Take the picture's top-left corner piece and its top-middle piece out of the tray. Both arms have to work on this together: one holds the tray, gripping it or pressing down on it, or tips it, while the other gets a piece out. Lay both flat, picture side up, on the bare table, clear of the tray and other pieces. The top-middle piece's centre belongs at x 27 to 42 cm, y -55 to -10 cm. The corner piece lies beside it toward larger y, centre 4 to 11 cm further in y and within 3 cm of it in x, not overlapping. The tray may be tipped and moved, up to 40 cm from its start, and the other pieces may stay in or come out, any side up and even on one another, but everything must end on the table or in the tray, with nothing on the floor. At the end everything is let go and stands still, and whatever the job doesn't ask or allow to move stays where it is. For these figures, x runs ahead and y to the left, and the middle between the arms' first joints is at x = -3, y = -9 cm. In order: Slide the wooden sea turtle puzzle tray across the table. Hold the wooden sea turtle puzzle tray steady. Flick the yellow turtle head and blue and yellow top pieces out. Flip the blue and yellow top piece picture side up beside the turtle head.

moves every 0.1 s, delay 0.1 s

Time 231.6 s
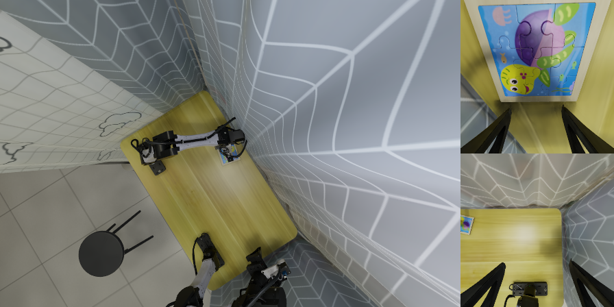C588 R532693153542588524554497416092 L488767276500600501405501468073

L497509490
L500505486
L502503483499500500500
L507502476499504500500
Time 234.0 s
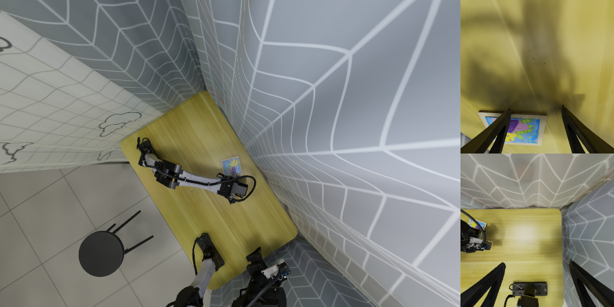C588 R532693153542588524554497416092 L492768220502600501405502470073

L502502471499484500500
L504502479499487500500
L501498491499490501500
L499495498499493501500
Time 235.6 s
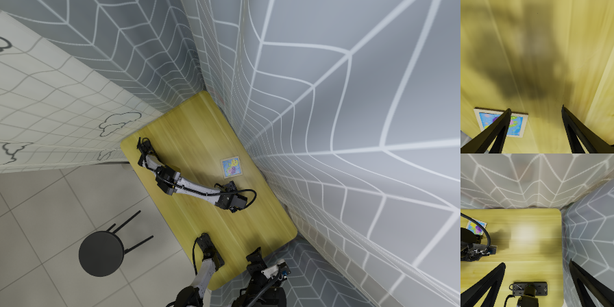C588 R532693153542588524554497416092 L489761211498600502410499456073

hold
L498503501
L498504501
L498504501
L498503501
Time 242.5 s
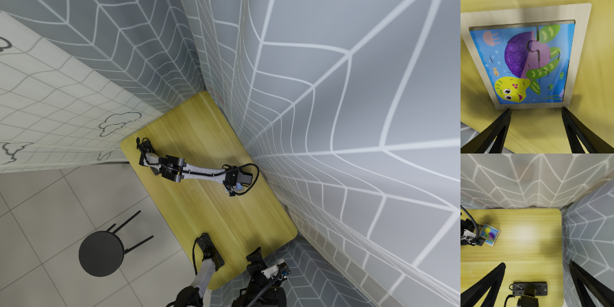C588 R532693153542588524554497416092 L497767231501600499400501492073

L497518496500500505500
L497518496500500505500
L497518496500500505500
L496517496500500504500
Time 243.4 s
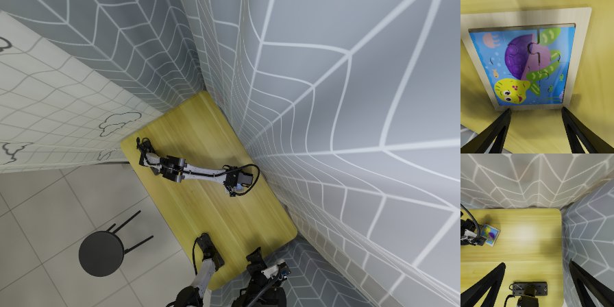C588 R532693153542588524554497416092 L497768231499600499400499491073

L507496521501496500500
L506508519501498500500
L504521516502498501500
L502519508
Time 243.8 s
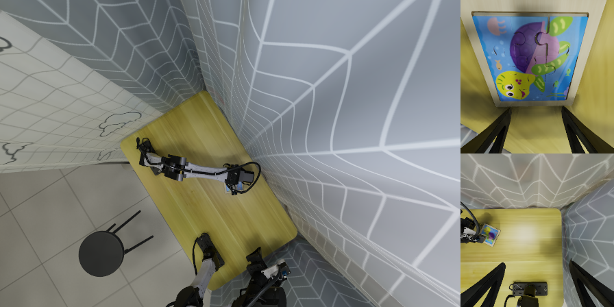C588 R532693153542588524554497416092 L498768234498600499401498487073

L499515503502500503500
L496515495501501504500
L496515488500501504500
L495515483500501504500
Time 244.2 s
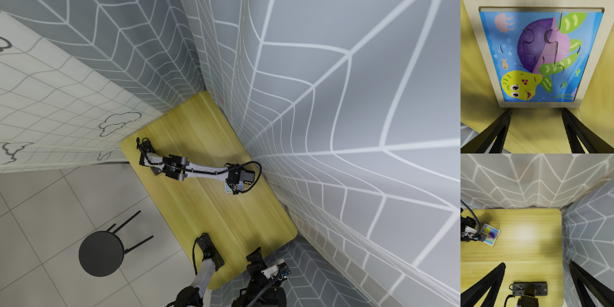C588 R532693153542588524554497416092 L500769234500600499401500486072

L495515480500501504500
L495515478499501504500
L495515479499500504500
L494515479499499504500
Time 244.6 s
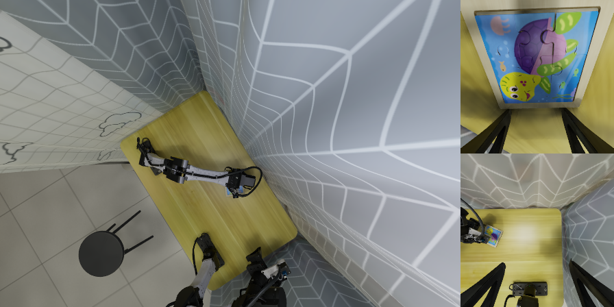C588 R532693153542588524554497416092 L500769229500600500401500488072

L494516479499499504500
L494516478500497504500
L494516477500496504500
L493516477500494504500
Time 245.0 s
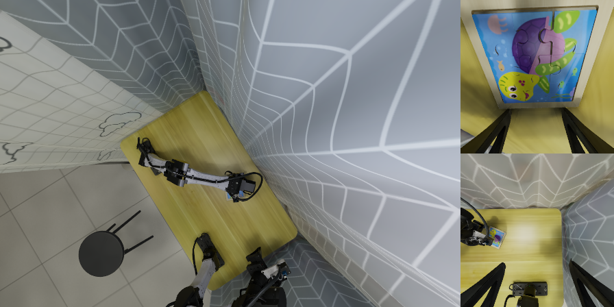C588 R532693153542588524554497416092 L500769223500600500401500486072

L492516478500493504500
L492516478500492504500
L493516479500492505500
L493516479500492505500
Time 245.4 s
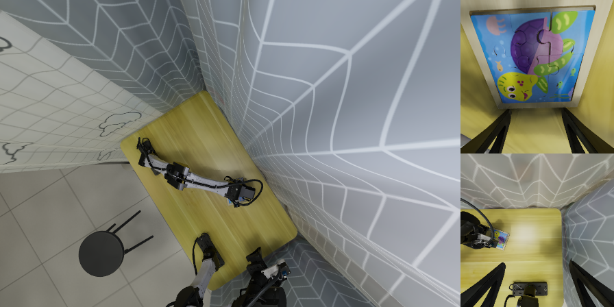C588 R532693153542588524554497416092 L500769217500600500402500481072

L493516479500492504500
L493516479500492504500
L493517479500492504500
L494517479501493504500
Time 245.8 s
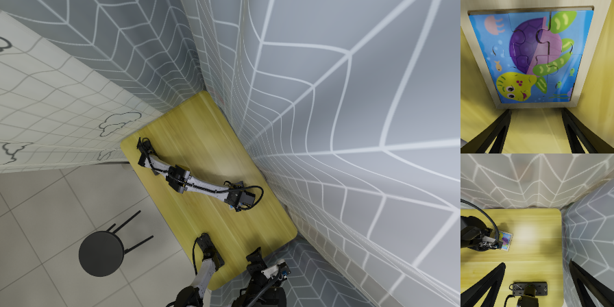C588 R532693153542588524554497416092 L500769210500600500404500473072

L494517480501493504500
L495517481501494504500
L496517482501494504500
L497511494501495503500
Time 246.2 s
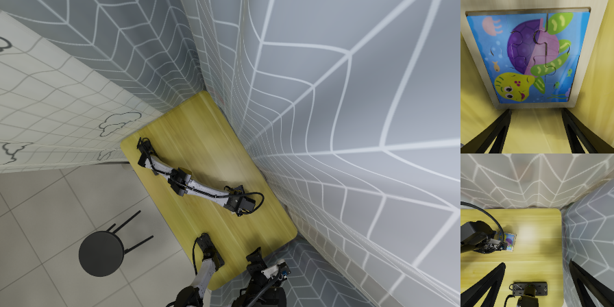C588 R532693153542588524554497416092 L500769205500600500405500467072

L498504505502496502500
L497494510502498501500
L496483512
L494475510
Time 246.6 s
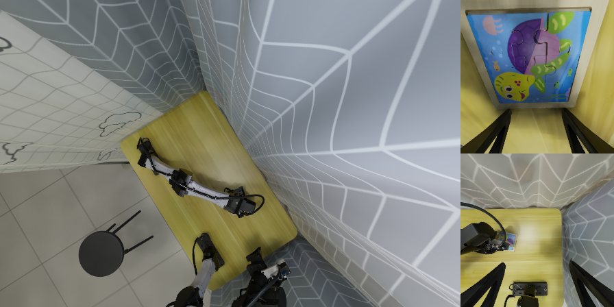C588 R532693153542588524554497416092 L500769203499600500406499465072

L493466506
L500468503499499496500
L506470502498499494500
L507471502498499493500
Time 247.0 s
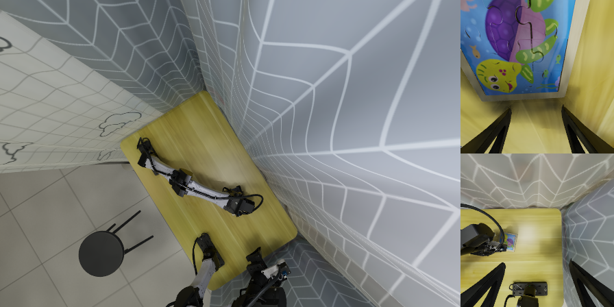C588 R532693153542588524554497416092 L496767205493600503407495464072

L508471502498499493500
L507471502499499494500
L507472502499500494500
L508475502498500493500
L505483502499500495500
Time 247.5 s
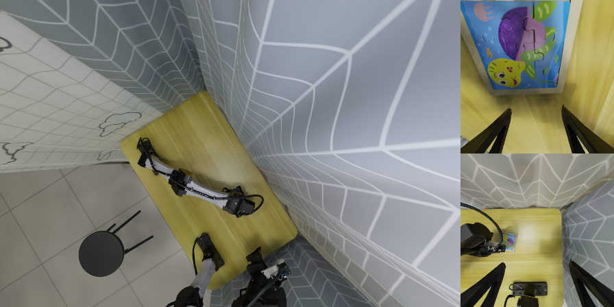C588 R532693153542588524554497416092 L497763205496600501407497464072

L500493503
L499504503
L498510504502500502500
L499509503
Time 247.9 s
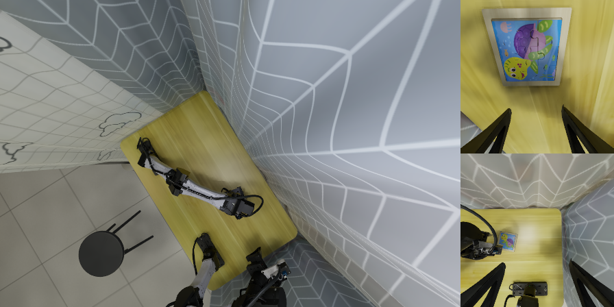C588 R532693153542588524554497416092 L498758204500600500407500464072

L499507502
L500505501
L500505501
L500505501
L500504501
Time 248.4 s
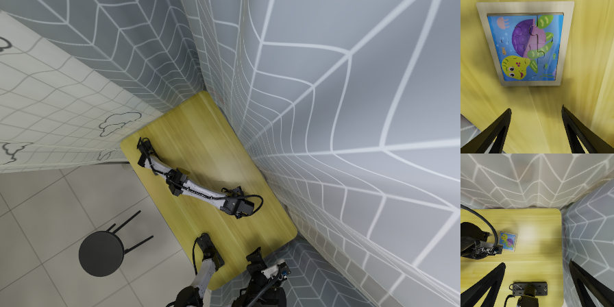C588 R532693153542588524554497416092 L498759205500600501407500464072

L500504501
L500504500
L500503500
L500503500
L500503500
L500503500
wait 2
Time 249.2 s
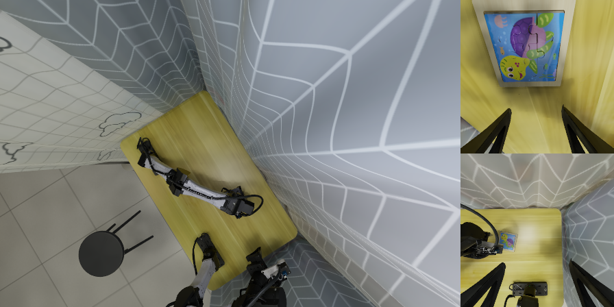C588 R532693153542588524554497416092 L498760205499600501407499464072

hold
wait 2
L499497498498494496505
L496495496496488492505
L489487495495483489500
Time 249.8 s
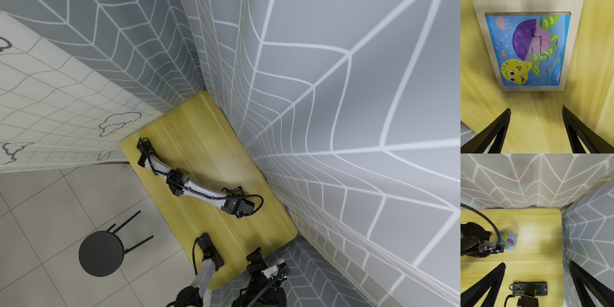C588 R532693153542588524554497416092 L498764205501600500408501462076

L489471491494480485500
L492463489493478483500
L490467486493478484500
L489475486493477485500
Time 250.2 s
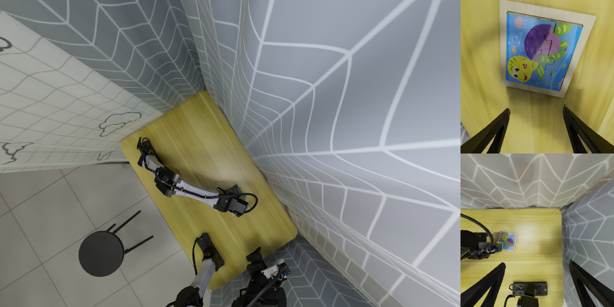C588 R532693153542588524554497416092 L497762203515599496417511445077

L489479488493477486500
L491478489493476486500
L493476489493476485500
R499507507499501501470 L494476488493476484500
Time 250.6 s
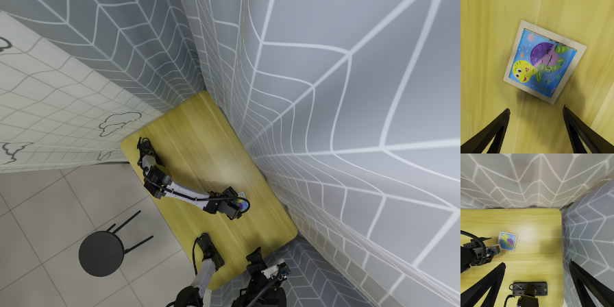C588 R532693153542588524554497416092 L496760199530595495433517428077

R498513514498501503470 L494477489493476484500
R497523522496503505486 L495478490494477484500
R497529526495505506500 L496479492494477485500
R499528521495507505500 L497479495495481487500
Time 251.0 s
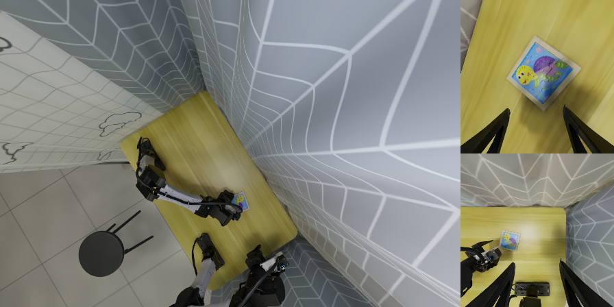C588 R530697159539589523556497417063 L495758194545589497453521414077

R499528520495508505500 L498478495494482487500
R498529521494509505500 L499477495494481485500
R498526519495507505500 L498478494495484486500
R499529519494508505500 L497478494495483486500
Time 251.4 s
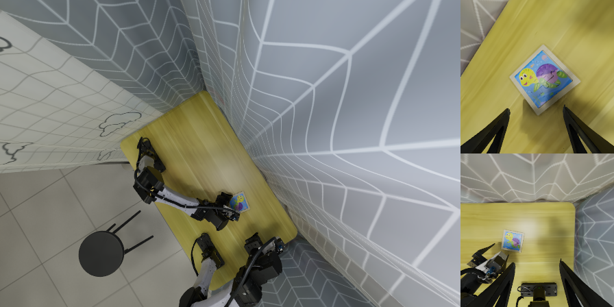C588 R529706167533593518554497416063 L496758192554584503470522407077

R498530521494508504500 L498478494494482485500
R497528519495507504500 L499479495494484487500
R497530518495507504500 L498482495494483487500
R497531519495507504500 L499484495494482486500
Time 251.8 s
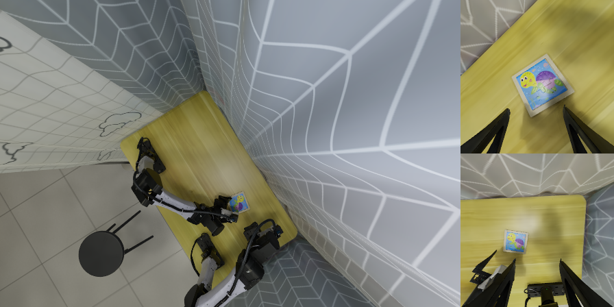C588 R527715175528595511551495414063 L496755189562578508487520403077

R496528518495506504500 L499486494495484487500
R495532518494506505500 L499490494496484487500
R494533519494507504500 L502493493496482486500
R494530516494506504500 L502494493496484488500
